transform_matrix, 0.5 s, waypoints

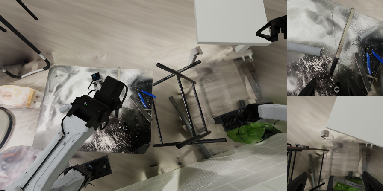R 280 -442 320, 48 1 -88, 0 -100 -1, 95. L 262 192 154, 36 2 -93, 2 -100 -2, 53. Camera 101 90 749, 22 -7 -97, -32 -95 0
right matrix: 0.879 -0.004 0.476 0.280 -0.008 -1.000 0.006 -0.442 0.476 -0.010 -0.879 0.320; gripper: 0.095
left matrix: 0.933 0.017 0.359 0.262 0.010 -1.000 0.022 0.192 0.359 -0.016 -0.933 0.154; gripper: 0.053

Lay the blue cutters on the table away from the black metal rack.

left matrix: 0.931 0.089 0.354 0.263 0.078 -0.996 0.045 0.112 0.357 -0.014 -0.934 0.107; gripper: 0.039
